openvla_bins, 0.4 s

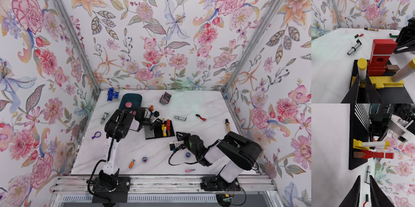R 150 210 899, -49 -36 80, -8 -89 -45, 20. L 47 139 972, 95 8 29, 13 77 -63, 12. Camera 882, 1 -63 -77

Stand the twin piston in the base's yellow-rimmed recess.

128 128 128 128 128 128 52 130 128 127 128 128 128 0
